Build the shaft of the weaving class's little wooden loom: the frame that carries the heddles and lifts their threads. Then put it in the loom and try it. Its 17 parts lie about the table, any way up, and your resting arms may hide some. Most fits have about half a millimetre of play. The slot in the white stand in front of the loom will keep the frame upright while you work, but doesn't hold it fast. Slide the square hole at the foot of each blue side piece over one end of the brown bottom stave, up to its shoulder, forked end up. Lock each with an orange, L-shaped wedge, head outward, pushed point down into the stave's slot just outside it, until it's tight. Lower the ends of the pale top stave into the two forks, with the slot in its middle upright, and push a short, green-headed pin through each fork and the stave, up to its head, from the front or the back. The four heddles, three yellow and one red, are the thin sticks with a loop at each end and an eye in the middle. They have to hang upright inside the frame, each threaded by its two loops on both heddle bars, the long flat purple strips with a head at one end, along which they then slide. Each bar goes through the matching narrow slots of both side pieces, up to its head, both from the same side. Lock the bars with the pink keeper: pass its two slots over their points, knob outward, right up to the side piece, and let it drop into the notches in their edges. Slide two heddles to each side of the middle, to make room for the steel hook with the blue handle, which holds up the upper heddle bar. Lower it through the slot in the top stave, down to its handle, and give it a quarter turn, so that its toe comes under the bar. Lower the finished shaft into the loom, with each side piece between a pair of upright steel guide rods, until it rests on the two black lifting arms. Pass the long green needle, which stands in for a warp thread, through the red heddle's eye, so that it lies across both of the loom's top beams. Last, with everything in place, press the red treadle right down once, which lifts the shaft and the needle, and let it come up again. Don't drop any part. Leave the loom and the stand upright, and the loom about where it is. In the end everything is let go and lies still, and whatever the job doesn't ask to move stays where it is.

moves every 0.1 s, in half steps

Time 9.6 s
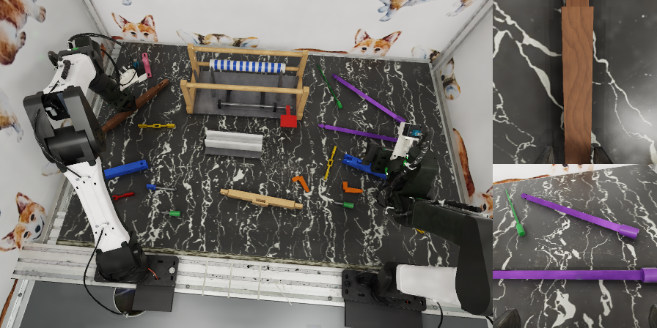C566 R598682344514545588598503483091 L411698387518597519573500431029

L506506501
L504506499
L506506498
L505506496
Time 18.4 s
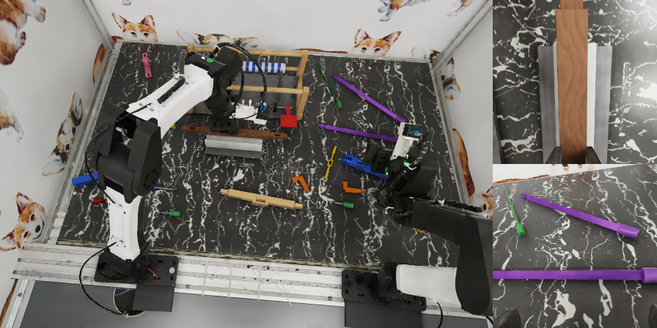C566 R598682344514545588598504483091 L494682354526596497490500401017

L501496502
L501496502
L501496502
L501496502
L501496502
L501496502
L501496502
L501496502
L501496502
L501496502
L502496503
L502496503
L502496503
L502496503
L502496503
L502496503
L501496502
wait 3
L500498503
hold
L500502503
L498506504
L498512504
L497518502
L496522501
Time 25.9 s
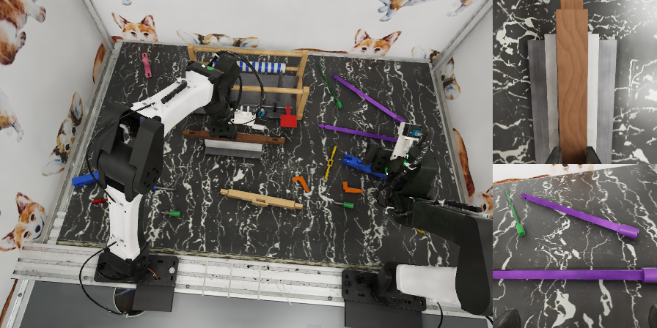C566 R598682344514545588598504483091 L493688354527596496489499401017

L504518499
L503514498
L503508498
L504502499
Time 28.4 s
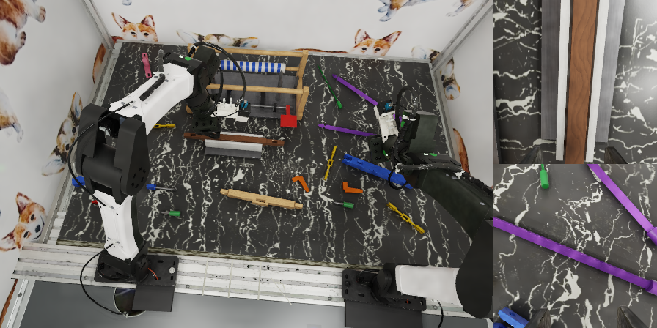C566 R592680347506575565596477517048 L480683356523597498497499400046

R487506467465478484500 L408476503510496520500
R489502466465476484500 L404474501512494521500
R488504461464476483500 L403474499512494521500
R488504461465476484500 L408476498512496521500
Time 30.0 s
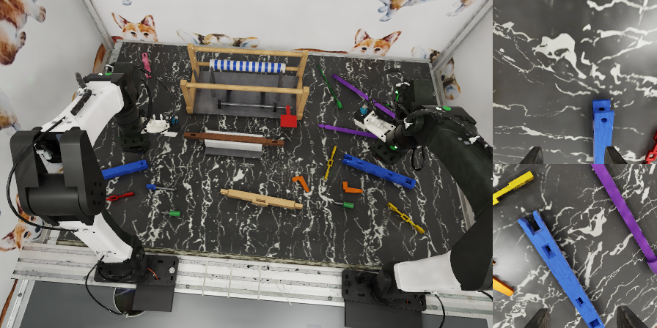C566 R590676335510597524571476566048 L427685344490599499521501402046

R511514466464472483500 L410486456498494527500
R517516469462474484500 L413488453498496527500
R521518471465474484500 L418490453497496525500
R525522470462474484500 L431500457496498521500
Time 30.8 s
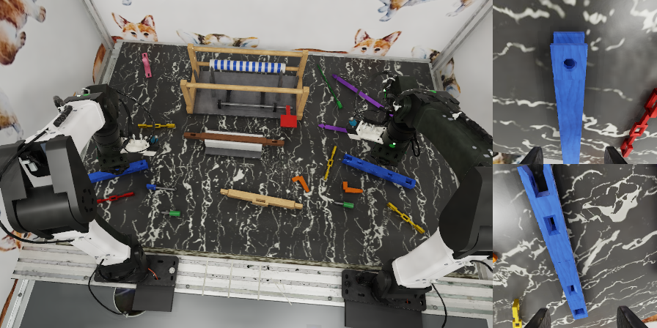C566 R595682334520598502551488585048 L412690332480597491529497404046

R522518473465478491500 L481484502505504509500
R516518472472482494500 L483482501503504510500
R511516471476488496500 L484482499502504509500
R509516473480490498500 L485482497502504509500
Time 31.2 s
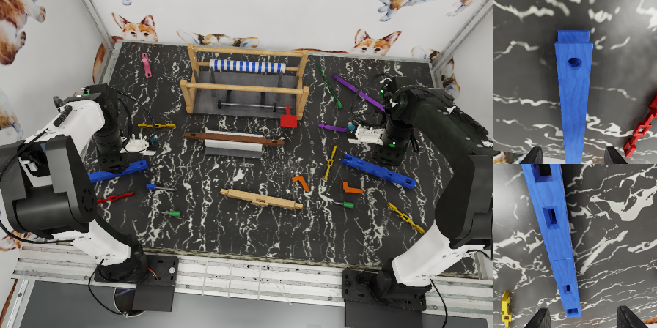C566 R597685334522597497544492589048 L412690332479597491529498404046

R508520474480492498500 L486482498502504509500
R508524474483494498500 L486482498502504509500
R506522475483496498500 L486482498502504509500
R505518474484496499500 L486482498502504509500
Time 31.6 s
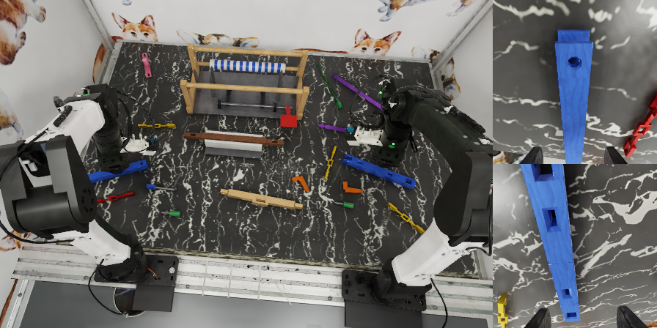C566 R597686334523597496543494590048 L412690332479597491529498404046

R505514474484496499500 L486482498502504509500
R505512474486498498500 L488484497502504506500
R504512472484498499500 L490486497
R502512470483498498500 L495494496
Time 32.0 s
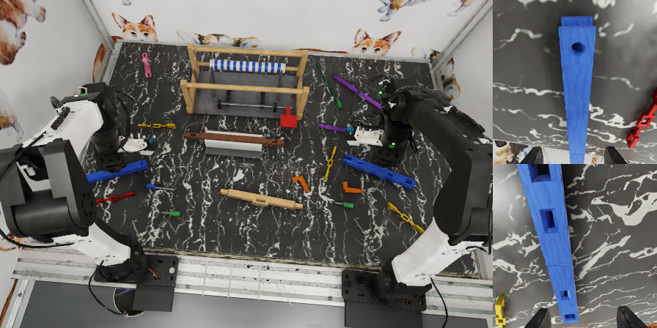C566 R597687334523597496542493590048 L410688333476597493527500404046

R502512470483498498500 L498498497
R502512470483498498500 L499498496
R504510469484498499500 L499498496
R504510469484498499500 L499498496
R502510470484498499500
R502510470484498499500
R504510472484498499500
R502510470484498499500
R504510472484498499500
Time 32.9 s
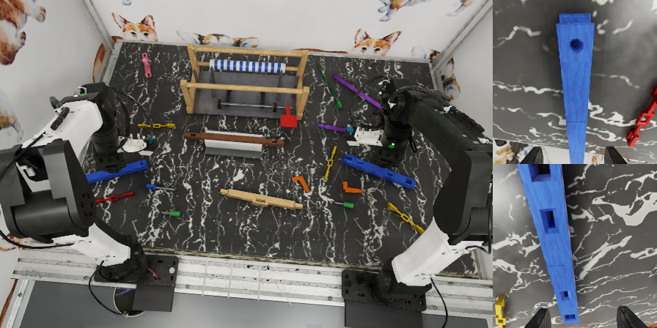C566 R597687334523597496542494590048 L410688332476597493527500404046

R502510470484498499500
R502510470484498499500
R502510470484498499500
R502510470484498499500
R502510470484498499500
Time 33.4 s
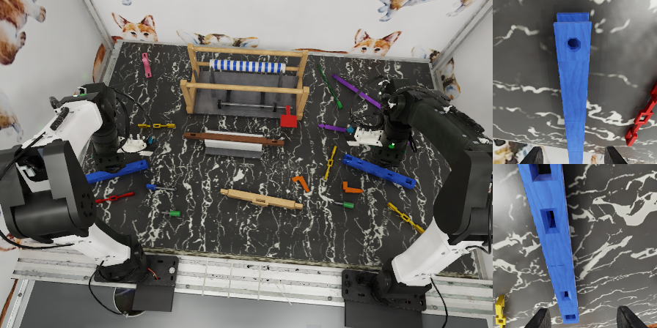C566 R597687334523597496542494591048 L410688332476597493527499404046

R504510472486498498500
R502506476489498499500
R503502485492498499500
R503500490
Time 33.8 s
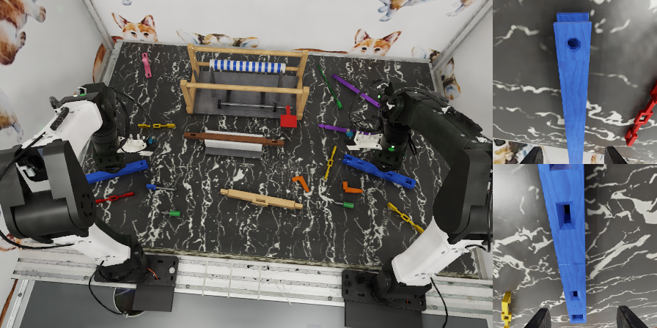C566 R597688331523597492541498591048 L410688332476597493527499404046

R502498493
R501498494
R501498494
R501498494
R502498496
R502498496
R502498496
R502498496
R502498496
hold
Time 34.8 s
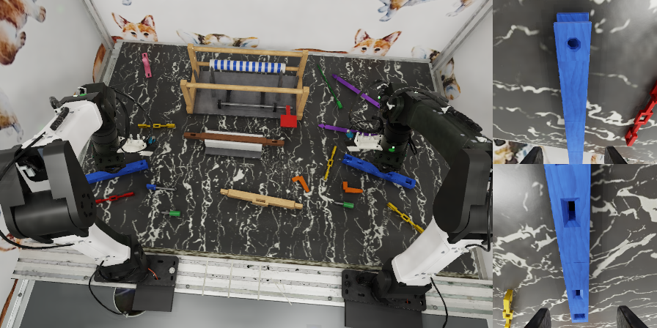C566 R598688331523597490541499591048 L410688332476597493527499404046

hold
hold
hold
R500498503
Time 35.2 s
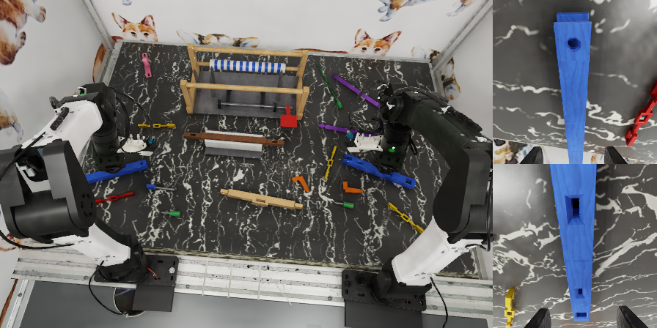C566 R598689330523597489541500591048 L410688332476597492527499404046

R498498504
R498498504 L500506500497500500500
R498498504 L500510497
R501508507 L497520500
R502516509504500499500 L494530502
R505530509 L491542502
R507538509507500499500 L490550503
R508544504 L490554503
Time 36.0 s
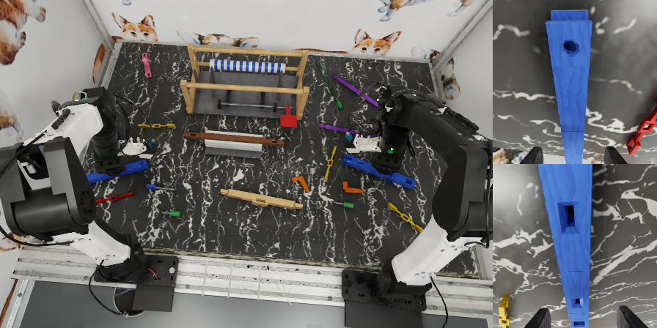C566 R598692330524597490541500591048 L409692331476597492527499404046

R508542504 L491550505
R506536505 L492544506
R505528506 L492536506
R504526502 L494530505501500502500
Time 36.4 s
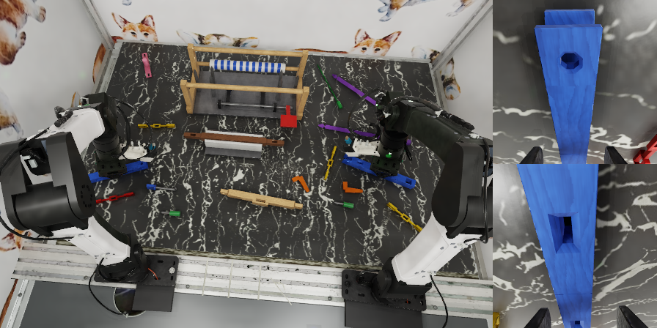C566 R599696330524597490541499591048 L408696331476597492527499404046

R504524499502500499500 L494526502
R505524496 L496526498
R505524494 L496524498
R504518495 L496522498
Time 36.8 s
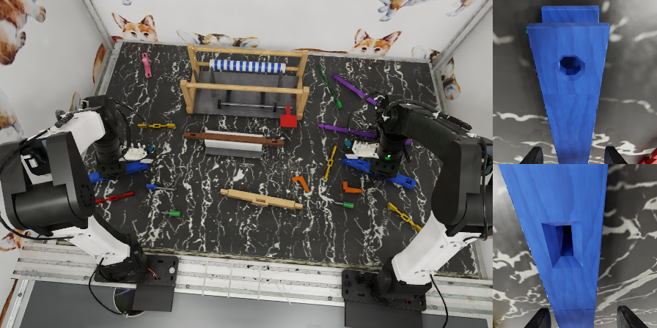C566 R600699329524597490541499591048 L407698331475597493528500404046

R502514496 L497518500
R501508502501500502494 L497516500499500498493
R500508500500500500494 L500516500497500500493
R500508500 L500516500
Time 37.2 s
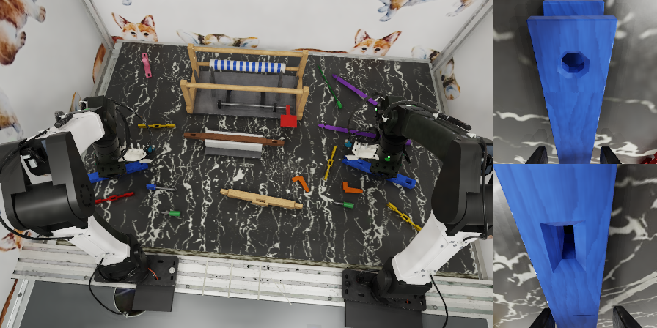C566 R600700329524597490541500591042 L407698331475597494528501404040

R500506500 L502516499
R498504501 L502516499
L502516499
R498504501503500500494 L502516499497500500494
R498504501503500500494 L502516499497500500494
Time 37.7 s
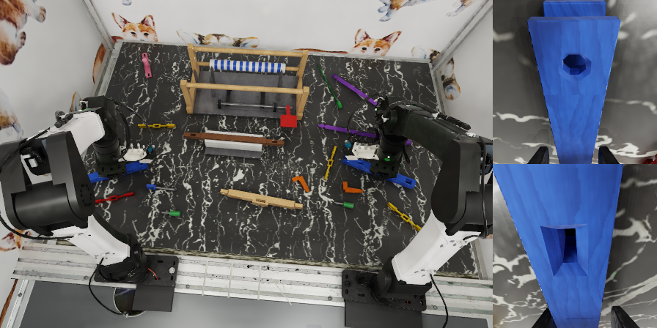C566 R600700329524597489541500591038 L407699331475597493528501404036

L502514499
L502510499
L502510499
L502510499
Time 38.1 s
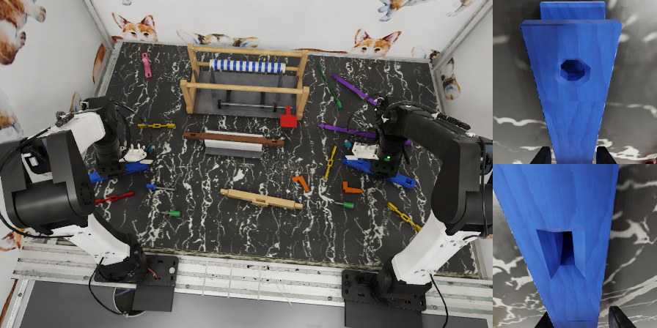C566 R600700329524597490541499591036 L407699331475597493528500404034

R499502498500500500494 L502508499499500498494
R500500500500500500494 L502508499499500498494
L502506499
L502506499
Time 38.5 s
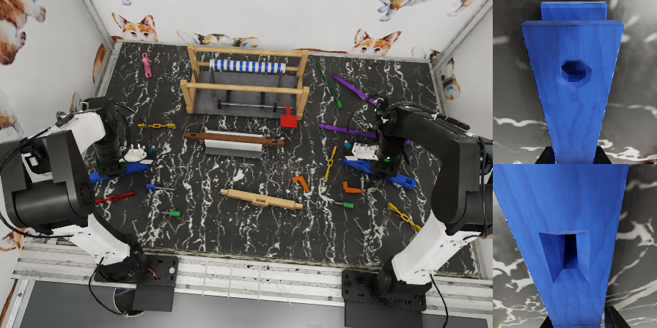C566 R600701329524597490541500591031 L407699331475597493528500404029

L502506499
L502506499
R498498501501500502469 L502506499499500498471
R500498500500500500469 L502506499499500498471
R500498500500500500479 L502506499499500498481
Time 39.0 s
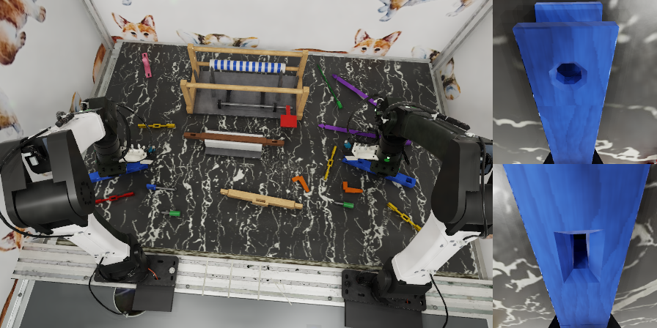C566 R600701329524597490541499591022 L407700331475597493528500404019

R498498501500500500478 L502504499499500498481
R500498500500500500478 L502504499499500498480
L500504500
L500504500
L500504500
L500504500
L500504500
L500504500
L500504500
L500504500
R499488508504500499490 L499492506503500500490
R499476516507500499490 L498480514506500501490
R501468514507500499490 L497472512
R503458513507502499490 L499464511
R501450507 L499454508
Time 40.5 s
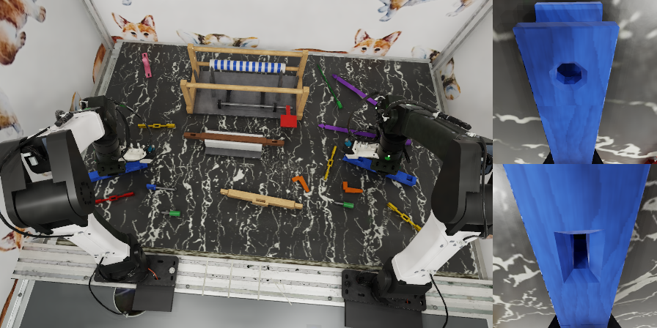C566 R600699330524597490541499591022 L406699331475597493528500404019

R500446503 L499448506
R482436503506500508490 L509438508506500498490
R466432506505498516490 L517430512509498495490
R447436513508498527490 L536424530522492493490
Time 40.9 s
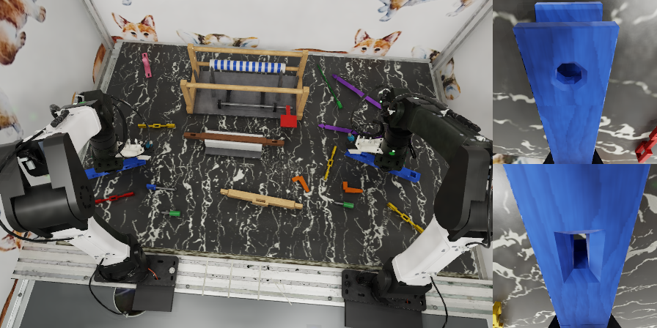C566 R599692331521597492541498591022 L407693332476597493528500404019

R431444518510496535490 L552420541533484490490
R440460511508496529490 L547436534529486492490
R446470509508496527490 L544446537530484489490
R455472510508498524490 L538454539530484489490
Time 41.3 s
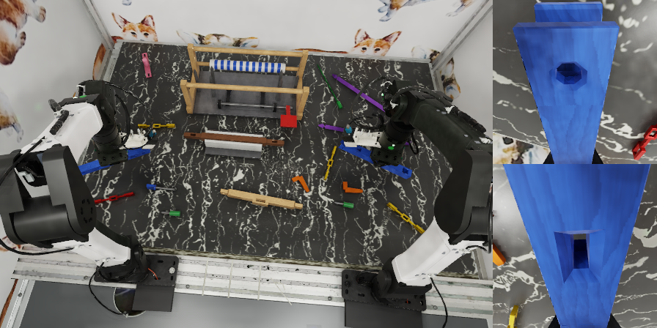C566 R593688333509599494541502591022 L412687336479598502534509406019

R455470514510498523490 L541452547533484490490
R454468518511496524490 L543446555540484489490
R442464523513496530490 L558444559545480486490
R433460524514496535490 L570446557548476480490
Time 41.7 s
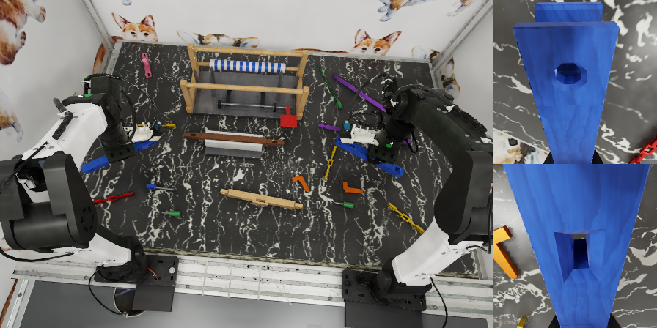C566 R588687334499600496540504591022 L418684340483598511540517410019

R427456526517494538490 L580446557549474475490
R424454526516494541490 L581446556549472469490
R424452529518494542490 L577448554548470468490
R423450532520494542490 L574448556550470466490
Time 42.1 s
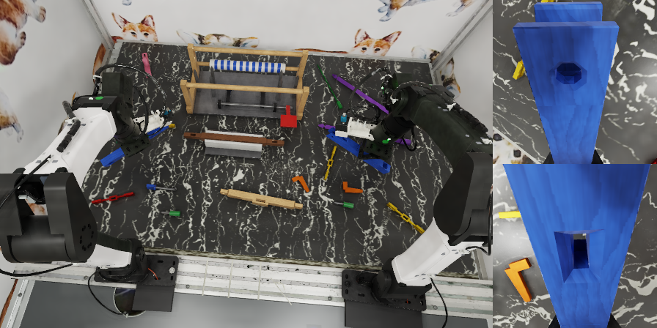C566 R579684337483599500538507592022 L429680346491596527553528420019

R423450532519494544490 L569450556551470465490
R422450533519492544490 L563448558552470462490
R422452533519492544490 L555448558552472462490
R420456534517492545490 L552444561553474464490
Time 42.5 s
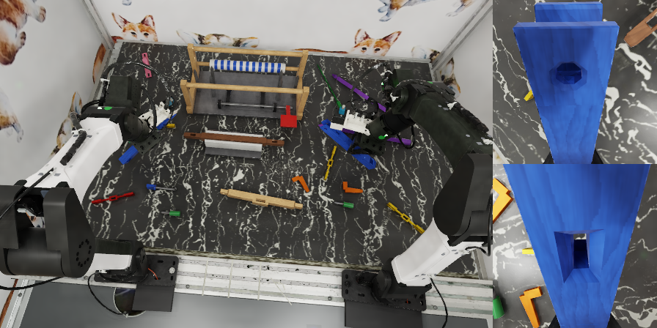C566 R571681339467594503535509593022 L436678351498591542567532433019

R421458531516492546490 L547444560551476465490
R420456534517492548490 L543442558551476465490
R421454536518492549490 L539440556550478466490
R421454536518492549490 L535438551550480466490
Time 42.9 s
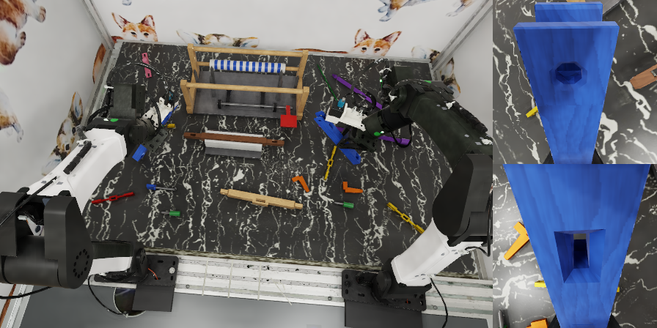C566 R563676342450586507532510594022 L440677355503584555578532446019

R422460530515492552490 L532436551548482468490
R421466526513492553490 L528434549548482468490
R423466525513492556490 L526432546548484468490
R424466523513492556490 L525432542548486468490
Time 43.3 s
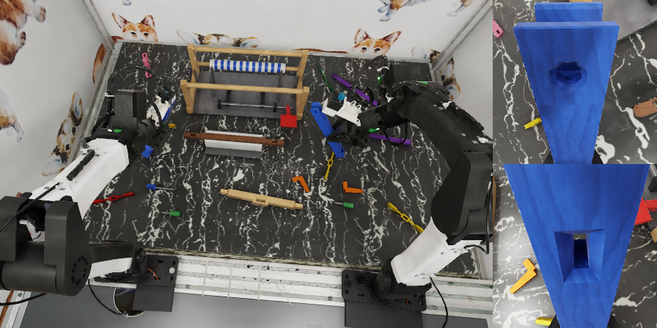C566 R554672345434574511527510596022 L442677358506576565586529458019

R429468522514490557490 L523430540548486470490
R432470523515490559490 L521428540548488470490
R438474521518488559490 L519424538548488470490
R442476520520486558490 L519424534548488470490
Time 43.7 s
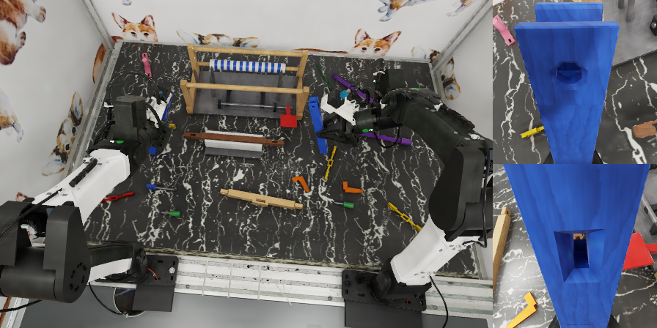C566 R547671348419557512521510597022 L443676359508567574591525468019

R445474517520486558490 L519424531548490470490
R448474515521484557490 L518424526545490470490
R448480508519484554490 L517424525545490470490
R448484502519482551490 L517424522545490470490
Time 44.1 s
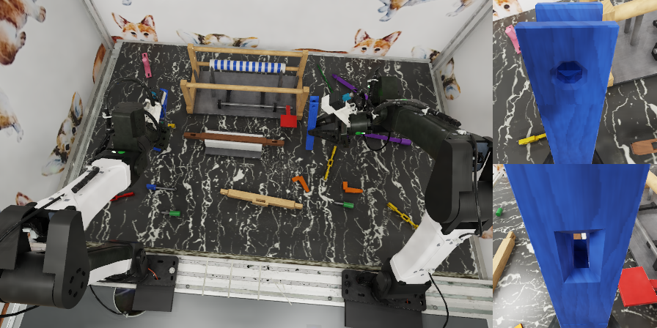C566 R542671349408538512515506599022 L443674360509558581596518477019

R455500504517488535490 L515422519548490470490
R463512508515494519490 L511420517548490470490
R474506512511496511490 L511422517543492477490
R483496511510496510490 L511420514542492475490
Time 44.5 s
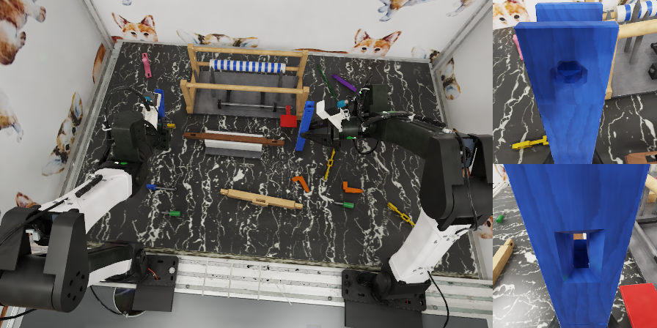C566 R538674350405530511513502599022 L443673360510549587598511483019

R488492507507496509490 L513416510545492473490
R490492503505496509490 L516426505546492472490
R490494500502496509490 L518432504546492472490
R490494497501496507490 L515432509541494478490
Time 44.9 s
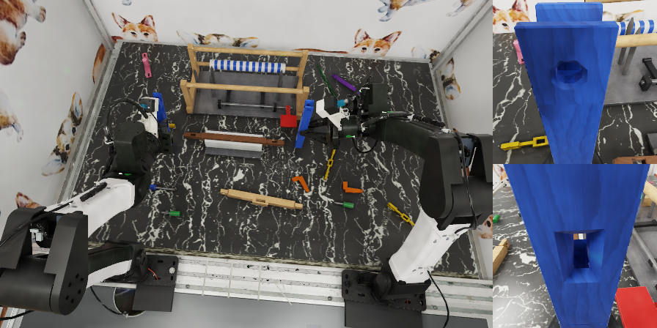C566 R537674351405530513513500599022 L445673358511540591599502487019

R489496496501496507490 L513436513536494485490
R489496496501496507490 L512442516530496489490
R489496496501496507490 L514452512525498493490
R489494496501496507490 L512460509521498494490
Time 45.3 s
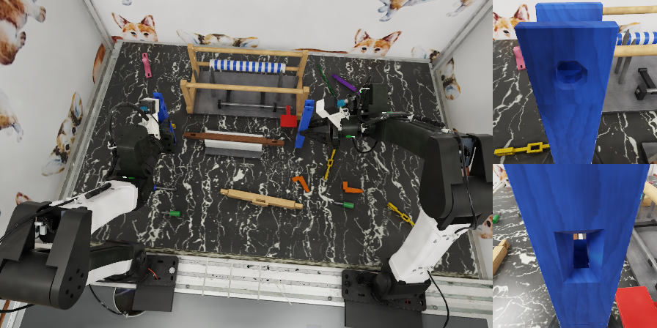C566 R537674351405530513513500599022 L446672359511536593599501488019

R491496495501494507490 L511464507521496494490
R491496495501494507490 L511464507521496494490
R491496495501494507490 L507460509521498494490
R489494496501494507490 L506460508519498495490
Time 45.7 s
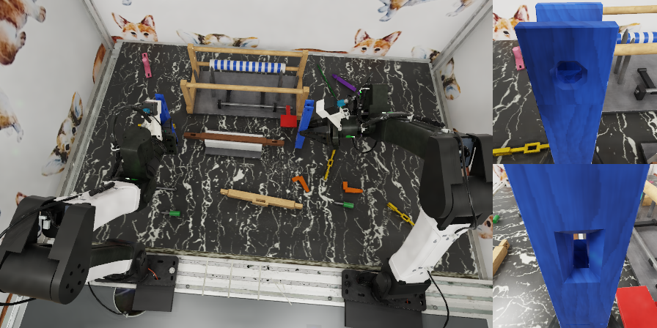C566 R537674351405530513513501599022 L447673359511535593599501488019

R489494496501494507490 L505460509516498495490
R489494496501494507490 L503460508516498495490
R489494496501496507490 L505460506516498495490
R490494497502494509490 L505460506516498495490
R490494497502494509490 L505460509516498495490
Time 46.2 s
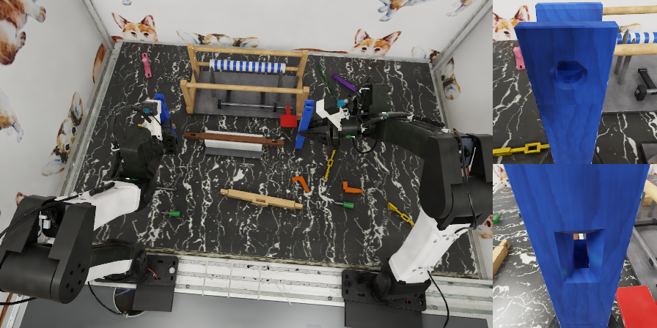C566 R537674351405530513514501599022 L447673359510534593599501489019

R489494496502494509490 L506460508516500495490
R490492497502494509490 L506460508516500495490
R490492497503496508490 L506460508516500495490
R489492496502494509490 L506460508516500495490
R489492496503494508490 L506460508516500495490
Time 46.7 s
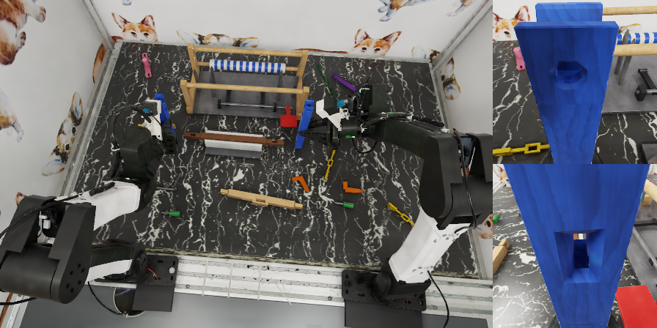C566 R537674351405530513514501599022 L447672359510534593599501489019

R489492496501494507490 L506462508516500495490
R489492496501494507490 L505466506515500496490
R489492496501494507490 L502472503510498497490
R489492496502494509490 L500480503509498498490
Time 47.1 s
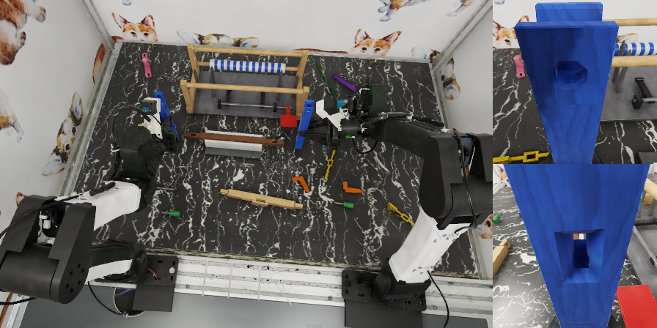C566 R537675351405530512514501599022 L448670359511530595599500489019

R490490497503494508490 L501482502506498498490
R490490497503494508490 L498482501506498498490
R490492497503494508490 L498484501506500498490
R490490497503494508490 L500484500506500498490
R490490497502496509490 L500484500506500498490
R490490497502496509490 L501484502506500498490
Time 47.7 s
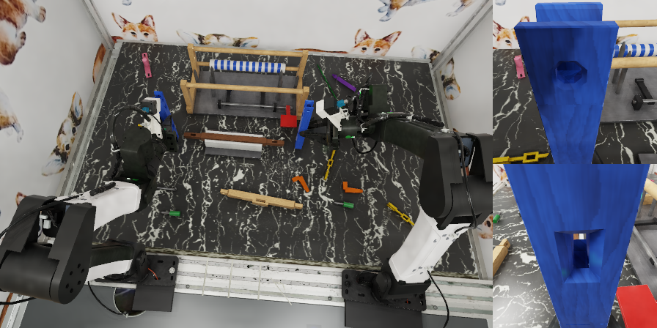C566 R537675351405530513514501599022 L448670359511530595599500489019

R490492497503494508490 L500484500506500498490
R489492496503494508490 L500484500506500498490
R489492496501494507490 L500484500506500498490
R489492496501494507490 L500484500506500498490
R489492496501494507490 L500484500506500498490
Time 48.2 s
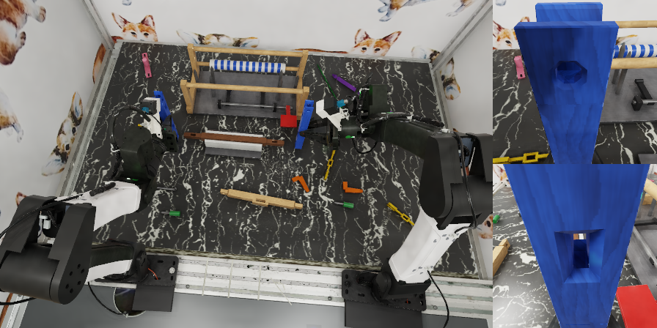C566 R537675351405530513514501599022 L448669359511529595599500489019

R490492497502494509490 L500486500
R490490497503494508490 L498488501
R490490497503494508490 L498494501
R490490497503494508490 L500498500
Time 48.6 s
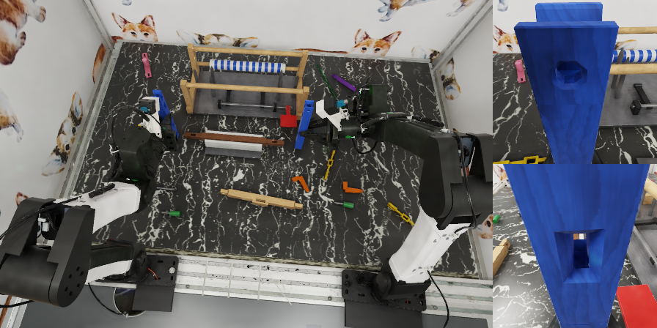C566 R537675351405530512514501599022 L448668359511528596599499489019

R490490497503494508490
R490490497503494508490
R490490497503496508490
R492492499502496506490
R494494499
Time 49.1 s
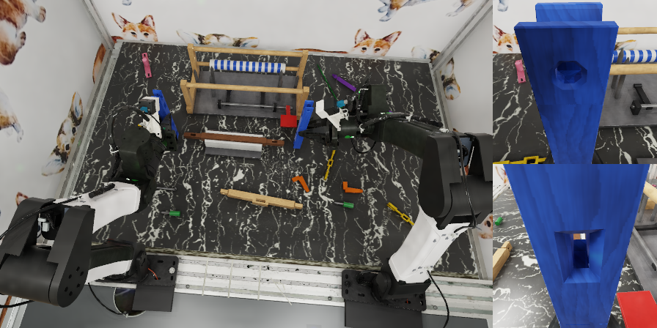C566 R537674350405528511512500599022 L448668359511527596599499489019

R497496500
hold
hold
hold
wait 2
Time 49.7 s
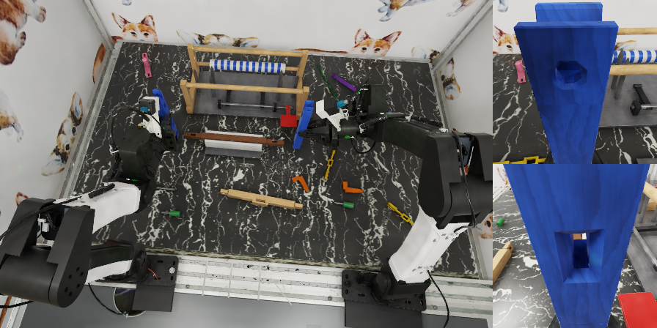C566 R536674350404527511511501599022 L448668359511527596599499489019

hold
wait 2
R500498503 L501498502
R500498503503500500490 L502496503
R496498505 L502496503
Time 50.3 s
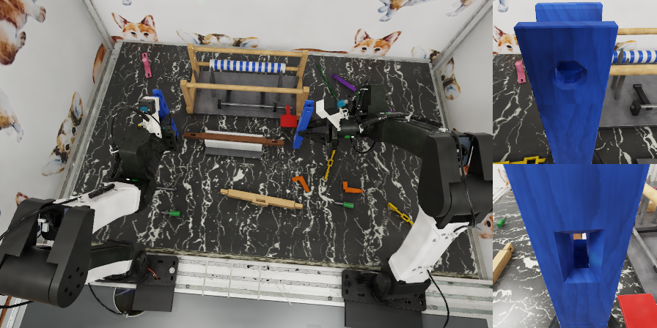C566 R536673350404527511511501599022 L448668359511527596599499489019

R494498505 L505498504
R491500505 L510498503
R488500504 L514500502500498500490
R486502505 L515502503
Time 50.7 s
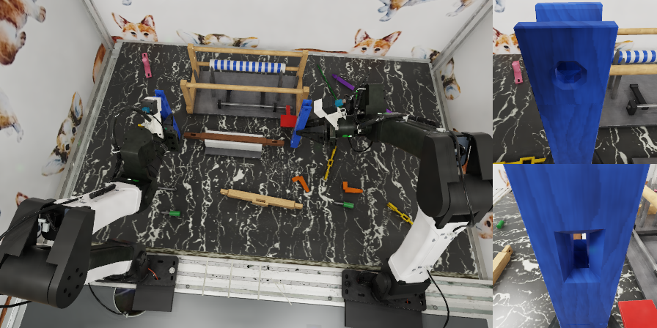C566 R535673351404526510510500599022 L450668359512527596599499488019

R485504504 L515504503
R490506503 L506504505
R491510502 L506508505
R490512500 L508512504
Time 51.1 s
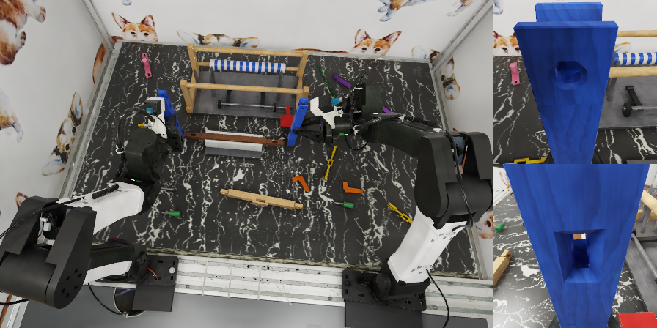C566 R532672351404525510510499600022 L452667359512526596599499488019

R493514501 L508512504
R494518495495504496490 L505510504
R494522492494504495490 L498508504
R498524491494504495490 L498508504
